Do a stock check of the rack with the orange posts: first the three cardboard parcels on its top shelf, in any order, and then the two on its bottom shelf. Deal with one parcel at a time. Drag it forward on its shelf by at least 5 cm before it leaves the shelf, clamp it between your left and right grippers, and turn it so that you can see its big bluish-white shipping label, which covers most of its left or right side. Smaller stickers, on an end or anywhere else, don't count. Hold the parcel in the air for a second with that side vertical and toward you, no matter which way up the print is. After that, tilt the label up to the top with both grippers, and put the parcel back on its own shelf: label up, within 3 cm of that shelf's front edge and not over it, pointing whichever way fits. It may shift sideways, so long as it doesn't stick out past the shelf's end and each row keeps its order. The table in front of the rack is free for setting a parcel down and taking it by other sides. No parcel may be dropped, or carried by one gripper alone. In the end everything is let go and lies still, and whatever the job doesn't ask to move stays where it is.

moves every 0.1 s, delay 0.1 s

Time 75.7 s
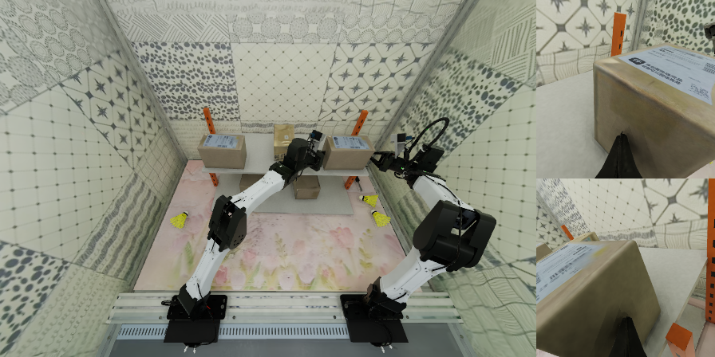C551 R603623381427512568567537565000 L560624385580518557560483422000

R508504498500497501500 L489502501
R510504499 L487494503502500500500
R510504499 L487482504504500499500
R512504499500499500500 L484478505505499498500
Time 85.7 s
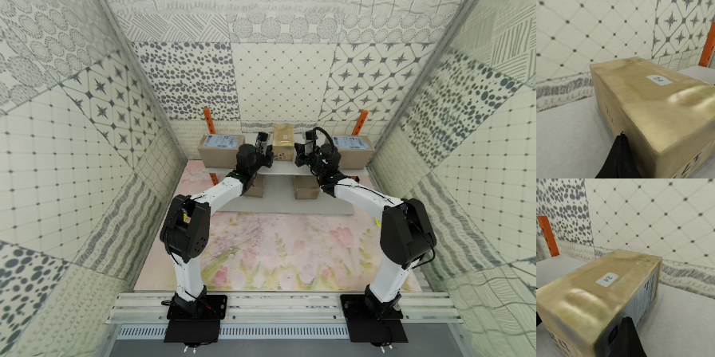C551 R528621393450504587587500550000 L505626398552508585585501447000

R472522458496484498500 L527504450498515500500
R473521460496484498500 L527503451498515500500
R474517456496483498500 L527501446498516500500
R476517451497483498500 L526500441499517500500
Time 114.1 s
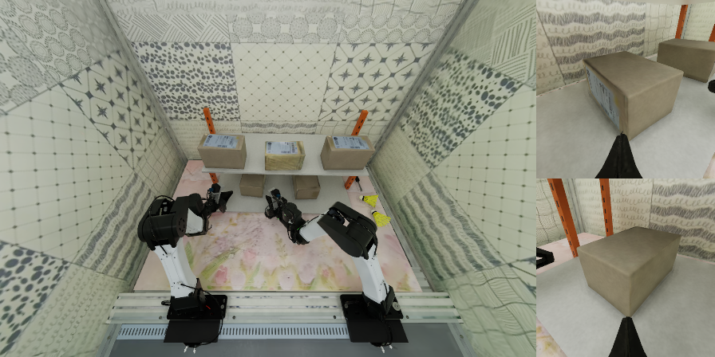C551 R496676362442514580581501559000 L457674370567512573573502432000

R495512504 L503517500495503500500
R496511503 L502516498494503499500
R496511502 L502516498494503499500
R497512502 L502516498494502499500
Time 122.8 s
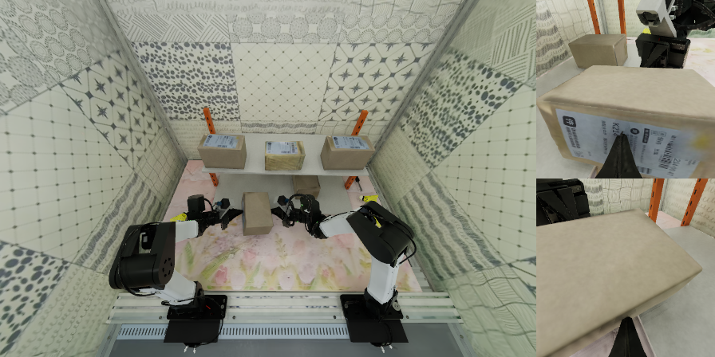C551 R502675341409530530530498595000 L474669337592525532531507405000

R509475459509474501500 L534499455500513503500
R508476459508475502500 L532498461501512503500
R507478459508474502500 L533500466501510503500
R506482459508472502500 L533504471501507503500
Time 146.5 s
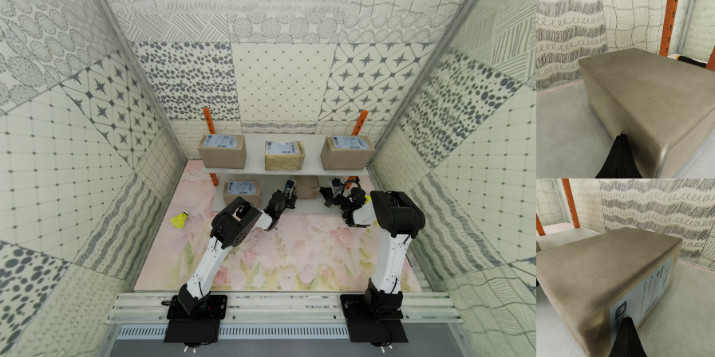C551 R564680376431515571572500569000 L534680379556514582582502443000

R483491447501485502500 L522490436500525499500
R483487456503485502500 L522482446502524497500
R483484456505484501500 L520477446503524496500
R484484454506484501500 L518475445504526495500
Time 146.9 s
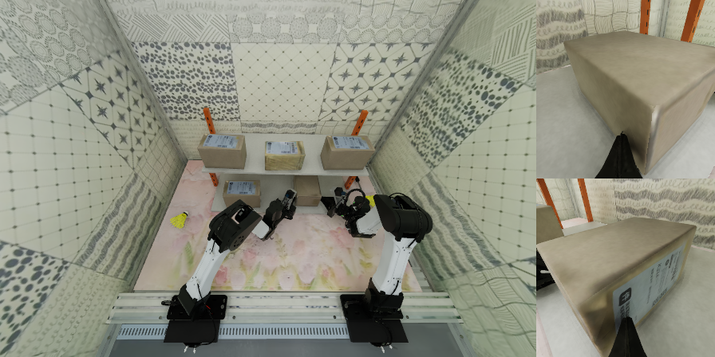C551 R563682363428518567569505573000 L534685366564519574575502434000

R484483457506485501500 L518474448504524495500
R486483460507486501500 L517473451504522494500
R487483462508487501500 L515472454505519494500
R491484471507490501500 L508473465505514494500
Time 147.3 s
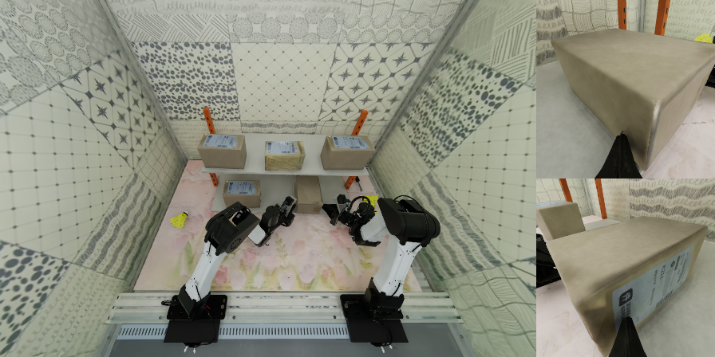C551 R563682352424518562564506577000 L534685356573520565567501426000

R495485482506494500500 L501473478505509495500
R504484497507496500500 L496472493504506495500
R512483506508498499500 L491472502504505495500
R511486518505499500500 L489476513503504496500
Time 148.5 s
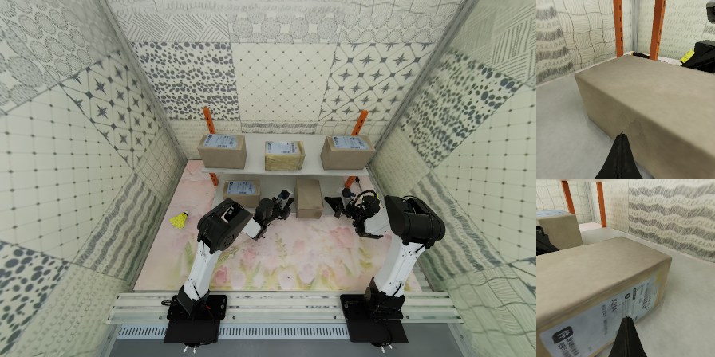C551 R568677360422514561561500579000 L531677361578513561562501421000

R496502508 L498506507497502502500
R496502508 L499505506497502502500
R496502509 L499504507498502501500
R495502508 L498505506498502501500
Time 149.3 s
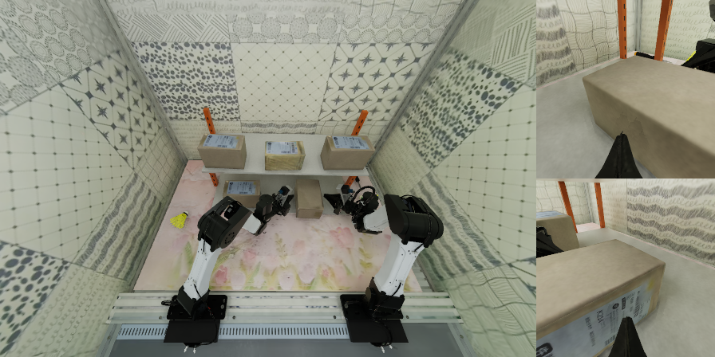C551 R568676363421514560561501579000 L531677365578514561562501421000

R497503502 L498503500
R497502502 L498503500
R497502502 L499502500
R498501501
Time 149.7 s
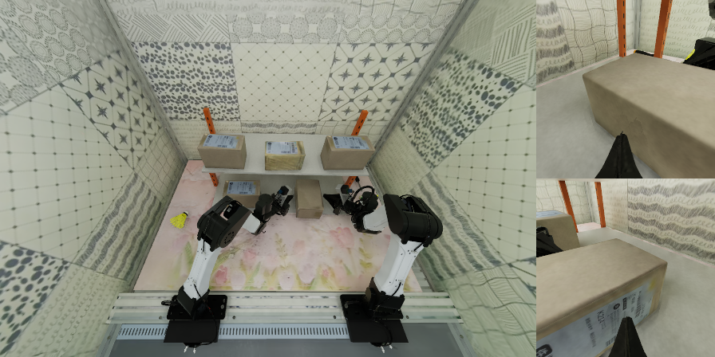C551 R567677364421514560560501580000 L531678365578515560561500421000

hold
hold
hold
hold
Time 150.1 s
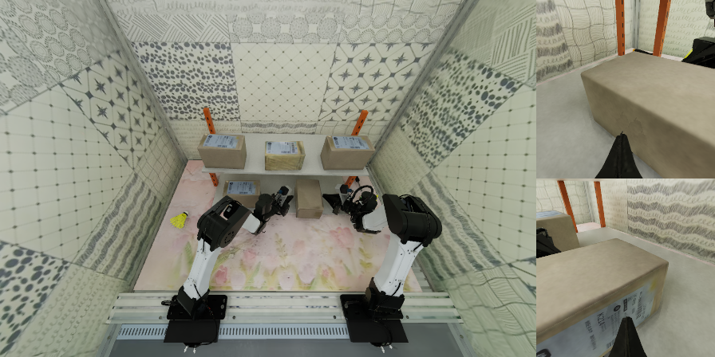C551 R566677364421514560561502579000 L531678365579516559560500420000

hold
R499499497501500499500 L501500501
R498499495 L502500501500499500500
R493498492 L507501501
R488498490 L512503500499498501500
R482496490502498500500 L517502497499499500500
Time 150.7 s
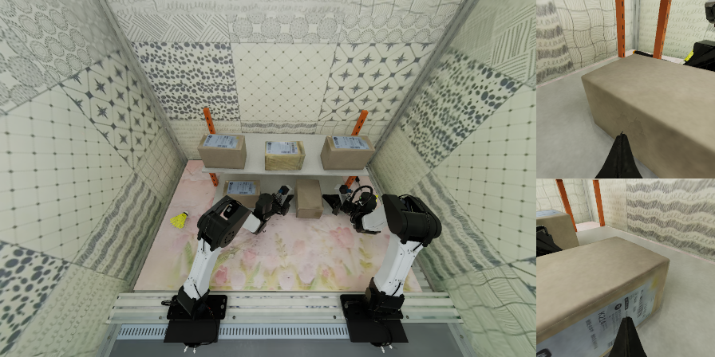C551 R566678363421516560561504579000 L532678366579515559560500420000

R480491491504497500500 L522501492499501500500
R485486487505493500500 L521495480500506500500
R486484479505489500500 L521490469501512499500
R486478465505484500500 L520482456501517500500
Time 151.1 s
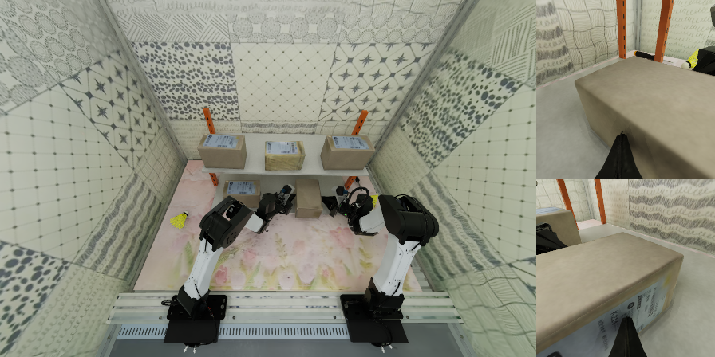C551 R563679362422517560561504579000 L534677367578515561562501421000

R486471454506479499500 L518474444502521500500
R484468446507476499500 L513470439503524501500
R482469443508474499500 L508467442504525500500
R481477448506476499500 L507466452505522499500
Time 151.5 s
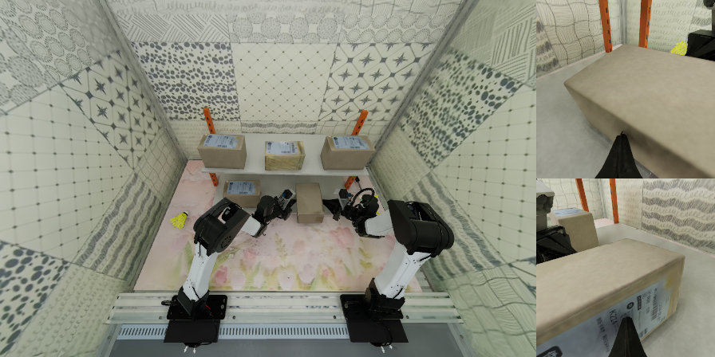C551 R562674353417518553554503584000 L533677357583520552553501415000

R477485445504476499500 L503469454505522499500
R473488443503476499500 L499472453506523500500
R473489444502477500500 L499474454505523500500
R468492444502479498500 L494474454506524501500
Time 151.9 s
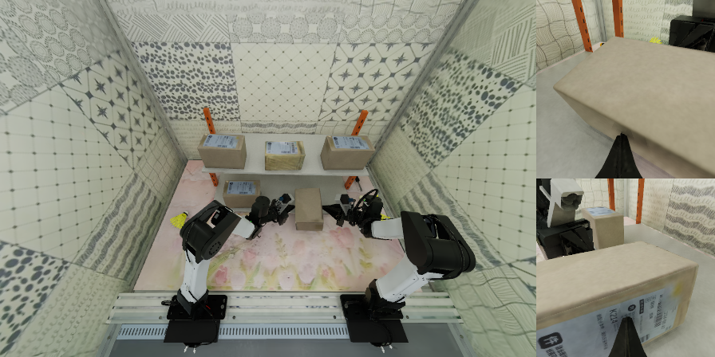C551 R559670342411521541541498591000 L530675347588524540541503409000

R466496444501480496500 L490475453507526502500
R470498451500483496500 L493476456507524501500
R468498456501485496500 L494475459508525500500
R466499459502487496500 L494475461509527500500
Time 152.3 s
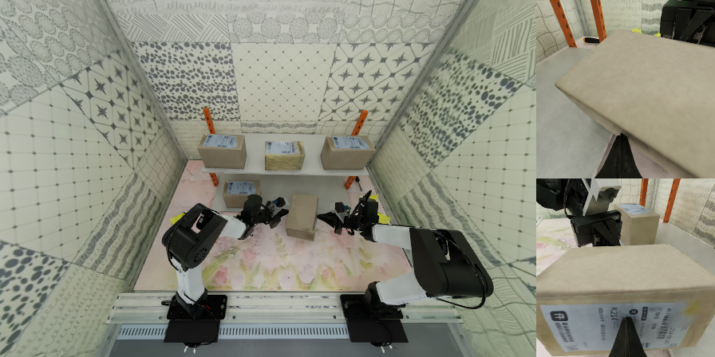C551 R551669330407526528527496596000 L524673341591530529528506404000

R467498464503488497500 L495476462508527499500
R466500469503490497500 L494484459507528499500
R467503476504493497500 L493493457505529500500
R468504481504495497500 L493498458503528501500
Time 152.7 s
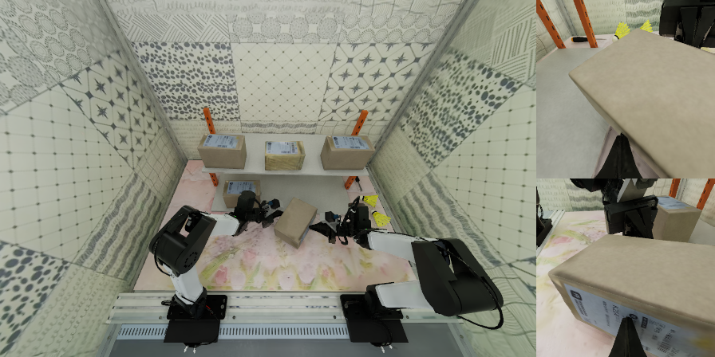C551 R541672318406531515515499599000 L517673338592535519516512402000

R469503489507497498500 L494501459503527500500
R471502497509500499500 L494503462503526500500
R479504503509502501500 L496507465502521499500
R488505506508503501500 L498512467500517498500
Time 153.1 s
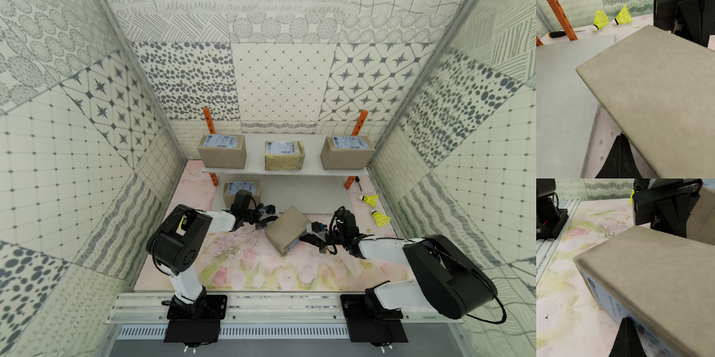C551 R531678309407537506507503600000 L512678334591541507500517402000

R498498504506502503500 L499508480499511498500
R503492497504499505500 L498504492499506499500
R512489497506498505500 L489500491499505499500
R518486497509497505500 L479498492501504499500
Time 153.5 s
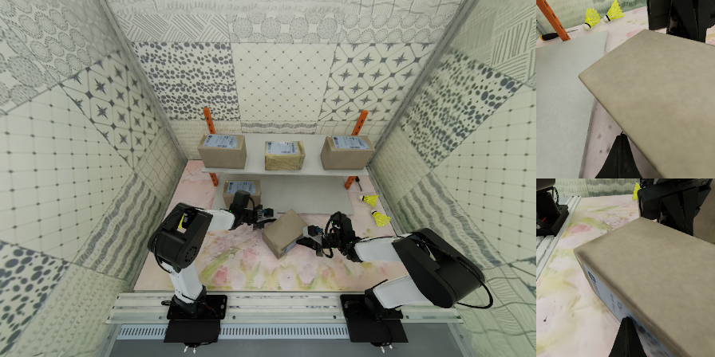C551 R530681308407536506508503600000 L510680334591542504494523403000

R528487502515495504500 L468498484505505499500
R534492502518493502500 L461496477510506498500
R526496498514492502500 L472494474508507498500
R523494501518490501500 L476492470512509497500
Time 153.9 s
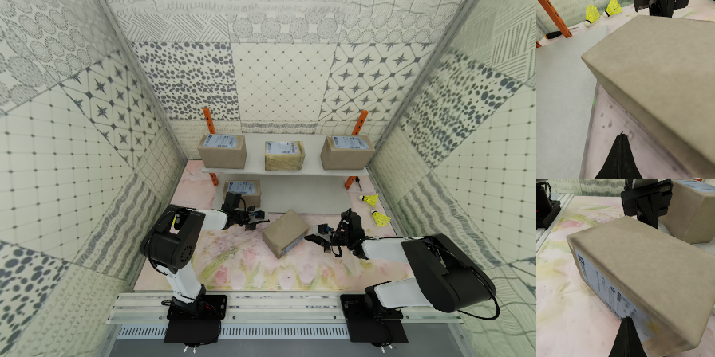C551 R539679312407535513511492599000 L500681333590543507494528404000

R524492505521489501500 L476492468515509497500
R525493510525490501500 L474495461517510498500
R524495512526490501500 L475494462519510498500
R515497508527489500500 L484495466521511498500
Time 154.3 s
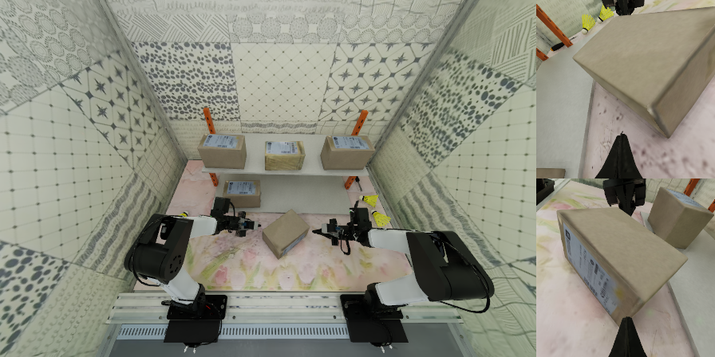C551 R549679319408535516504468595000 L490680326591541509488546412000

R510496511528489499500 L489496467521510498500
R504497512529490498500 L496500468522510499500
R499500515529490497500 L499502468522510501500
R494502516529491497500 L505502470523511500500
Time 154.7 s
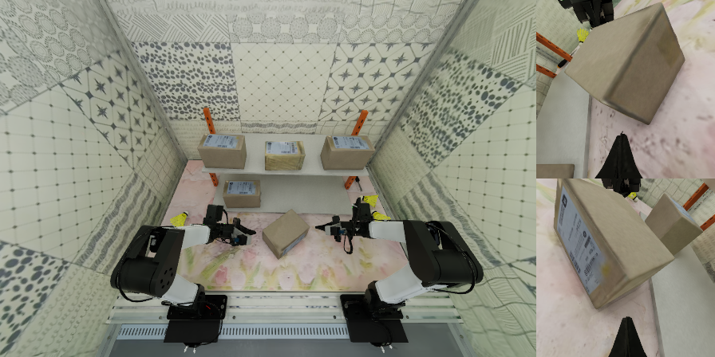C551 R551681324408536517496448585000 L487681319591540510481561423000

R490502520529492497500 L509502472524511500500
R484501522530492496500 L515504473523511500500
R481500523529493496500 L517504476521510500500
R485498520524495497500 L513502485517506500500
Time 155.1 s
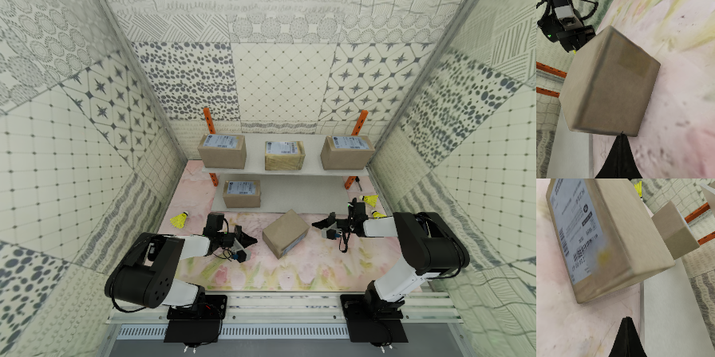C551 R548684329408535519487430570000 L489683311592538508474576441000

R487497517521496498500 L512501491515504500500
R489497515518496498500 L511501493512504500500
R488498512515496498500 L511503491510504500500
R489498510513496498500 L508505491507503501500
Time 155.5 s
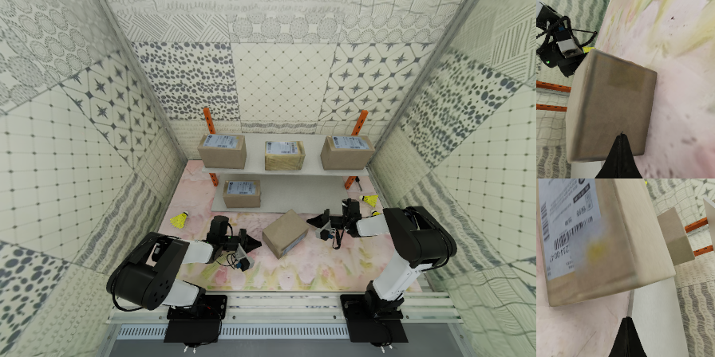C551 R544685334409535521482419556000 L494682308593536508471585456000

R491499508511497498500 L506506490505503501500
R494499506508498499500 L504505492503502501500
R494499505507498499500 L504506491503502501500
R494499504507497499500 L504506490502502501500
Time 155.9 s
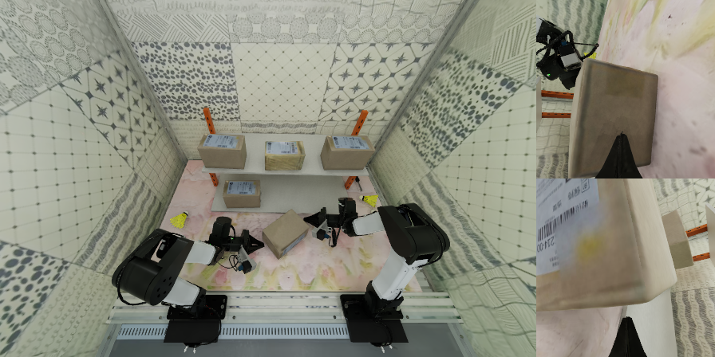C551 R542686336409535521479416549000 L496683308593535508470588463000

R492499505508497499500 L505507488502502501500
R494499503507497499500 L503506490
R497499502505498500500 L501505491
R499498501504498500500 L499504493
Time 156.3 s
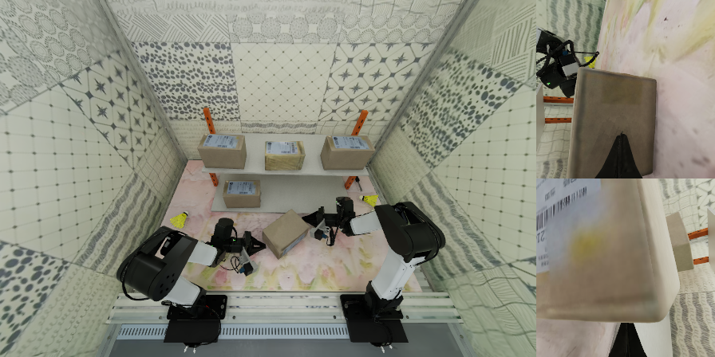C551 R540686337409535521477414545000 L498683306593535507469589468000

R499498501503499500500 L499505493
R499498500503499500500 L499505492
R499498500 L499505491497500502500
R499498499 L499505493497500501500
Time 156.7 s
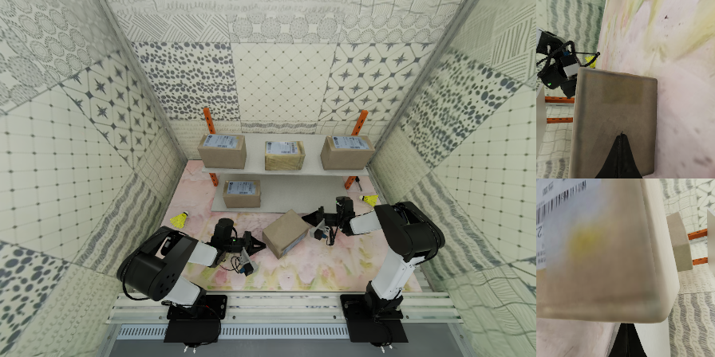C551 R540686338409535522477413544000 L498684306593535507469590468000

L499502496
hold
hold
hold
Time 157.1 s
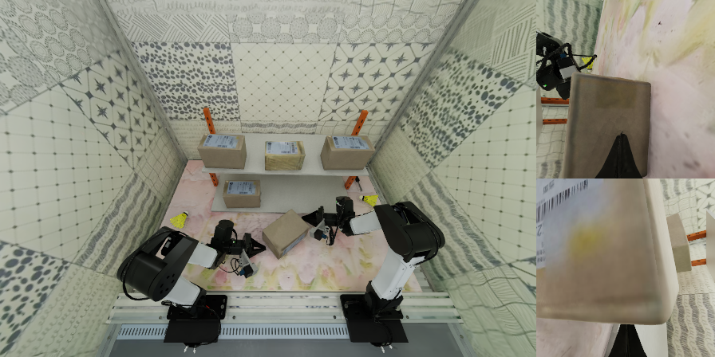C551 R539686338409535522476413542000 L498685305593536506468589467000

hold
R499499496 L500499504
R497499494 L500498509500498500500
R492500490500501499500 L505497513
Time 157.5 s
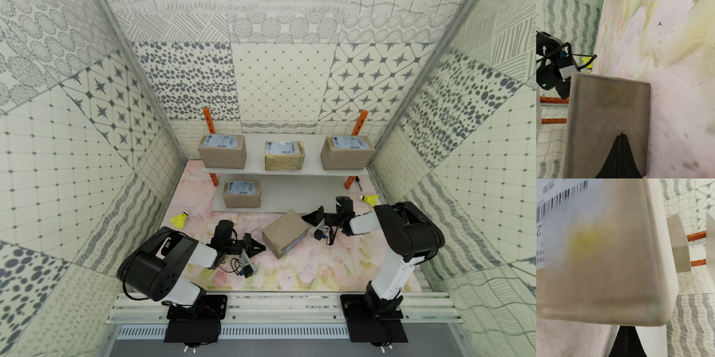C551 R539686338409535522476412542000 L498685305593536506468589466000

R489499487 L510496518
R487498484498501499500 L513495522502498499500
R487495485497500501500 L515494522503498499500
R490488479494496504500 L509483522507499497500
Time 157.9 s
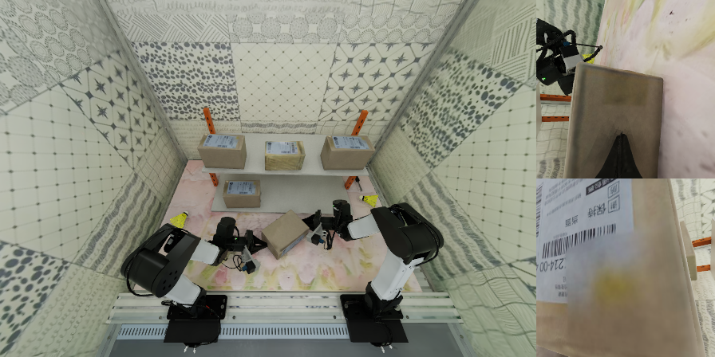C551 R536687333410537521474413542000 L500684308593536507469588465000

R490481469491490508500 L506470528512499495500
R492464467493489511500 L499454536513498492500
R493449467495489514500 L496439543513498489500
R494443469493489519500 L493430552514499484500
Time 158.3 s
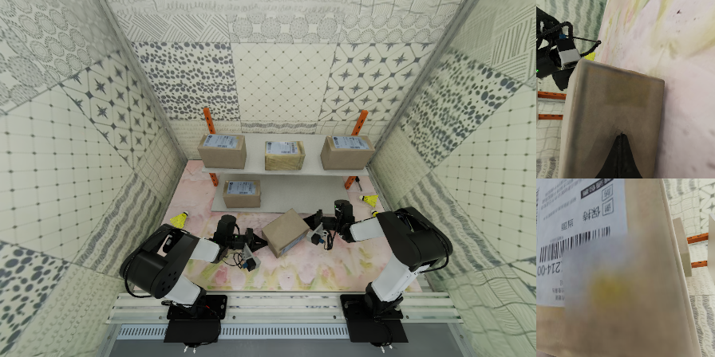C551 R537681333410536526477412541000 L498680313593534510471588463000

R493444470490487522500 L493429551512502481500
R490449476490483524500 L496438541508506479500
R488448484493481524500 L499446530506510478500
R488454489498481521500 L502460516504512482500
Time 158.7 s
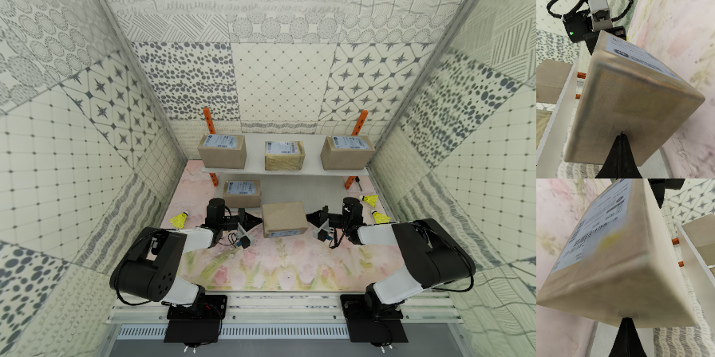C551 R537669331405523523490412546000 L494665329596520518486593467000

R489463491500482516500 L504467507505512485500
R492472492502486511500 L506473500506511490500
R493478492503489507500 L507479496507510493500
R494483494503492504500 L507485495506508496500
